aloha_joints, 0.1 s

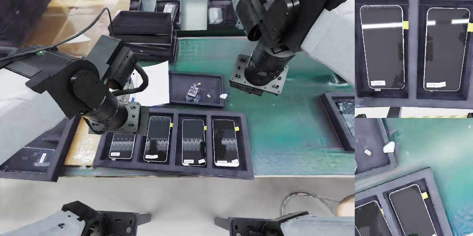R joints 18 92 88 -72 11 37, 329 -156 204, 28 -11 -95, -34 -94 0, 0. L joints -22 75 65 -69 -4 -22, 235 148 162, 20 0 -98, 0 -100 0, 84. Camera 50 2 551, 48 4 -88, 4 -100 -3
[-0.378, 1.302, 1.128, -1.203, -0.074, -0.376, 0.91, 0.312, 1.600, 1.539, -1.264, 0.187, 0.639, 0.00]

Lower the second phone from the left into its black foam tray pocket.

[-0.383, 1.298, 1.127, -1.210, -0.076, -0.377, 0.92, 0.312, 1.600, 1.539, -1.264, 0.187, 0.639, 0.00]
